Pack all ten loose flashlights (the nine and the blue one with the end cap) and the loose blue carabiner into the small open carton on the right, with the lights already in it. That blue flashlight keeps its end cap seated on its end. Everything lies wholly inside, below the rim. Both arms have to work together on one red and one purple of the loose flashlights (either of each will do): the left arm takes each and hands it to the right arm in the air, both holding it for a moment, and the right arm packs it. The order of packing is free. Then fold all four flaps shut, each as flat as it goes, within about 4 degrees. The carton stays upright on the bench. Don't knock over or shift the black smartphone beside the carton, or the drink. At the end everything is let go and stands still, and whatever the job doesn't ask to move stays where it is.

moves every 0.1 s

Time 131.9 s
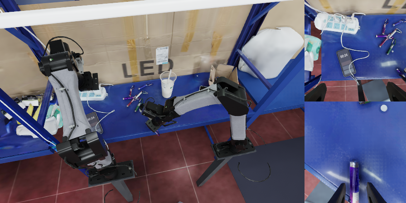C553 R498701364467590529566500576034 L429631367493588547598499518092

R498507498
R499506498
R498503498
R498500498
hold
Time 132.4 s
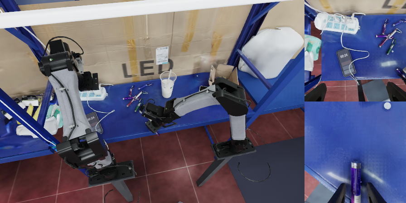C553 R498702363466589529565500576034 L429631367493588547598499518092

hold
hold
hold
R501500500500501499466
R501500500500501499466
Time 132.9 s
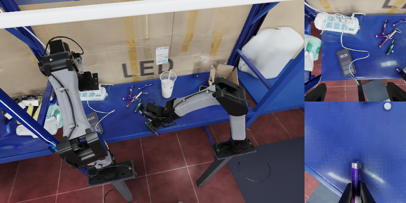C553 R497702363465589529566501575014 L429631367493588547598499518092

R501500500500501499486
R501500501500500499487
R501500501500500499487
R501500501500500499487
R501488501 L506508507500503500500
R501477501 L513517514500506500500
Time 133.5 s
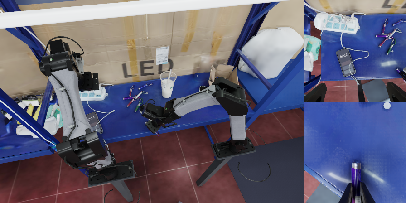C553 R498702363466589529566500575013 L430632367494588547599499516092

R505464503500501499490 L519526522500509500489
R507452506500503501490 L521528527501510501489
R511443509501504502490 L520525531503510502494
R509447509501504503490 L513517526504507502500
R516450514501507504490 L512519527504506501493
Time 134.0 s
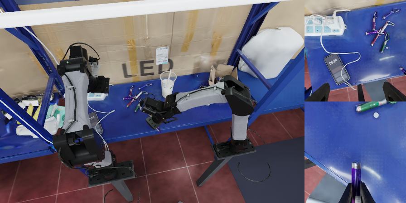C553 R499692363468590530567499574013 L439642374501589545600498501080

R526457520500510503490 L513524530503507501493
R534458525500512502490 L519531533502510501495
R529463522500510502490 L514525528502508501500
R531466520500511502490 L514523528503508501492
R533468520499511501490 L516523530503509501493
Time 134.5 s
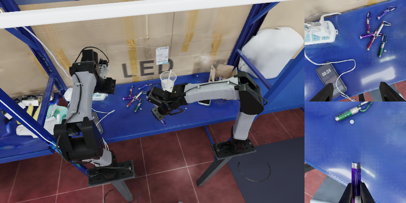C553 R507683370472590533575500566013 L445651383506589545600498491069

R538466523499513502490 L521529533502512501500
R532468519500511502490 L517526527502510501500
R533468518500511502490 L517526527502510501493
R535470518500511501490 L520525528503511501493
R540468523500513502490 L525530532503513500500
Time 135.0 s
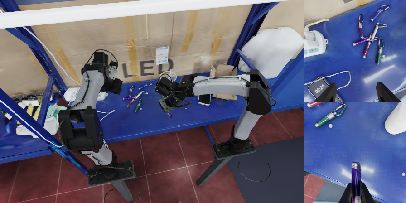C553 R518676378477591535584500555013 L452661392510589544598500479061

R533469519500510503490 L520527525502511500500
R533470518500510503490 L520527525502511500492
R535473518500511502490 L521526527502512500492
R540473522500513502490 L526531531502514499500
R533474517500511503490 L521527524501512499500
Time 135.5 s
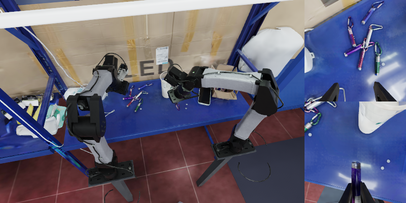C553 R530671387483591537591500542013 L460673400515590541594499467053

R533476517501511503490 L522524525502512499493
R534478518500511503490 L523523527503513499493
R540479522500513503490 L528527531503515499500
R533480517501510504490 L523520527503512499500
R533482515501510504490 L523515529505512499493
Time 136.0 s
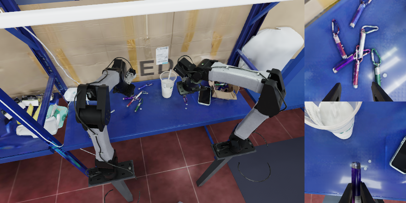C553 R542668396489591540596500527013 L466684406520591536589498455046

R535486515500510504490 L523513531506512498493
R542489519499513503490 L526518534505513498500
R533492511499509502490 L521516526504510498500
R532493509498508502490 L517512519503509499500
R534494510498508502490 L514506516504507499500
